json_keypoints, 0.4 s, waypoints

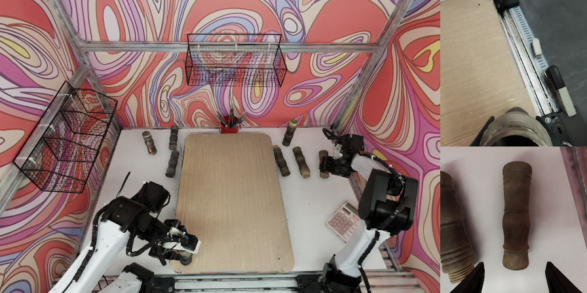R 430 -425 65, 44 -3 -90, -24 -97 -9, 67. L 71 153 197, -21 -61 -76, -94 34 -1, 41. Camera -112 61 894, 63 -2 -78, -2 -100 1
{"right": {"points": [377.7, -421.3, 173.0, 440.8, -382.9, 69.0, 419.7, -466.5, 61.4]}, "left": {"points": [96.2, 226.0, 289.0, 42.5, 163.0, 196.9, 100.1, 142.5, 197.7]}}

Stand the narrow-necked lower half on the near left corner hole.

{"right": {"points": [377.6, -421.3, 173.0, 440.6, -383.1, 69.0, 419.7, -466.2, 61.4]}, "left": {"points": [94.7, 230.6, 286.4, 42.4, 175.7, 189.0, 95.7, 152.6, 190.7]}}
